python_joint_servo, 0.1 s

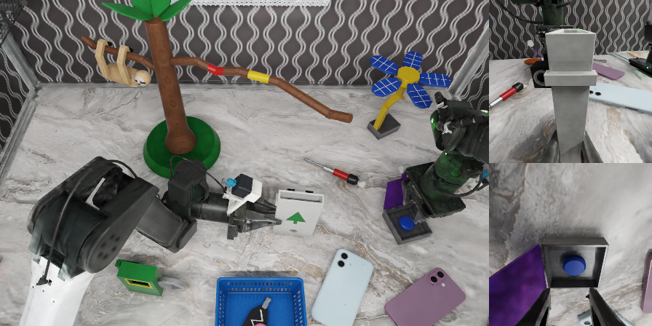R joints -6 109 79 -61 -3 67, 342 -336 59, -1 5 -100, -96 -28 0, 39. L joints -30 135 60 66 67 9, 329 -62 59, -12 -99 -7, -99 12 -1, 20. Camera 0 4 714, 57 0 -82, 0 -100 1
right.servo_j([-0.113, 1.896, 1.374, -1.061, -0.054, 1.172])
right.gripper.move(0.039)
left.servo_j([-0.519, 2.365, 1.051, 1.158, 1.165, 0.165])
left.gripper.move(0.020)

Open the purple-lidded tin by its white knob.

right.servo_j([-0.114, 1.896, 1.369, -1.065, -0.054, 1.169])
right.gripper.move(0.040)
left.gripper.move(0.000)
